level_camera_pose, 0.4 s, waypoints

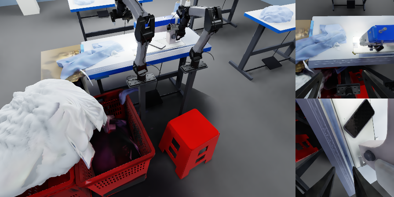R 245 683 1305, -22 94 24, -2 -25 97, 44. L -178 498 1154, -18 86 48, 94 0 35, 92. Camera 815, 1 74 67, 100 -1 0
R561671576478594524498475597044 L456625538482586548594500535092

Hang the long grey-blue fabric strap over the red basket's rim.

R554690581479595525466469589043
